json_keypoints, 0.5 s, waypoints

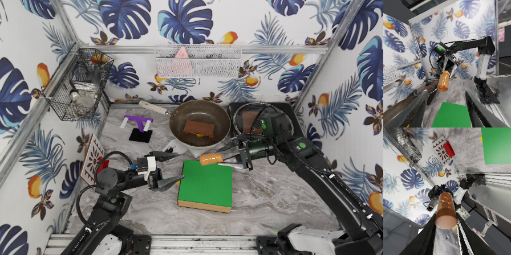R 203 -42 345, -7 95 -31, -54 -30 -79, 34. L 163 91 361, 18 -96 21, -95 -22 -20, 65. Camera -122 54 902, 62 0 -78, 0 -100 1
{"right": {"points": [211.4, -155.9, 382.5, 217.8, -34.1, 366.8, 188.7, -50.0, 324.2]}, "left": {"points": [140.7, 206.2, 335.6, 122.3, 81.4, 352.2, 203.0, 100.4, 369.1]}}

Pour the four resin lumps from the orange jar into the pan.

{"right": {"points": [208.3, -134.0, 407.3, 195.1, -15.3, 391.6, 184.9, -20.3, 375.1]}, "left": {"points": [140.0, 206.2, 335.0, 121.8, 81.4, 352.4, 202.7, 100.7, 368.8]}}
